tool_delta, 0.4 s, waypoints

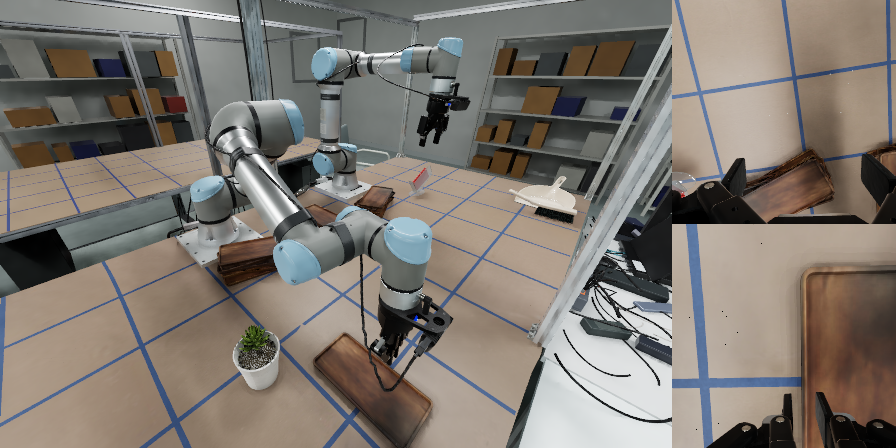R 119 542 367, 0 100 -1, -69 0 -72, 22. L 343 238 1003, -7 100 1, -77 -5 -63, 87. Camera 592, 0 50 87, 100 0 0

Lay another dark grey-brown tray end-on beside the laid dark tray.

R420357470500500499501 L500500500
